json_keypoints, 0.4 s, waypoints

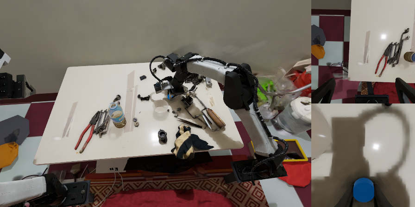R 413 -98 14, -4 25 -97, 99 14 0, 29. L 272 445 307, 45 -1 -89, 0 -100 1, 94. Camera -77 43 691, 55 -7 -83, -12 -99 0
{"right": {"points": [417.8, -128.9, 130.0, 389.2, -101.6, 14.1, 437.5, -95.0, 14.0]}, "left": {"points": [218.4, 446.1, 414.0, 272.3, 388.4, 307.2, 272.7, 502.4, 306.6]}}

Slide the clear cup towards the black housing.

{"right": {"points": [406.4, -120.6, 190.1, 379.7, -93.8, 74.2, 422.5, -87.8, 73.8]}, "left": {"points": [218.3, 446.1, 414.1, 272.2, 388.4, 307.2, 272.6, 502.4, 306.6]}}
